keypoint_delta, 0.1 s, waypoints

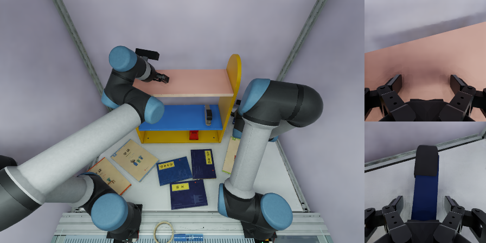R 383 860 758, 19 82 54, 94 1 -33, 68. L -121 466 651, 23 73 65, 94 0 -34, 78. Camera 898, -1 77 64, 100 1 0

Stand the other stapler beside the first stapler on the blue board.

R502507504496499501505499498 L500507501496504496504504494
